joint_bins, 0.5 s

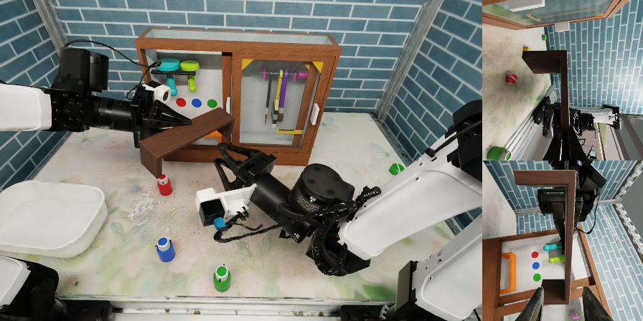R joints 60 90 18 83 12 -87, 219 17 222, 65 74 17, -5 -18 98, 38. L joints -10 79 49 -4 71 -53, 280 91 248, 9 -98 -19, -5 -19 98, 8. Camera -118 -12 522, 74 -2 -68, 1 -100 3

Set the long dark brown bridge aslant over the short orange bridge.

126 133 137 124 126 128 106 128 127 128 129 129 127 0
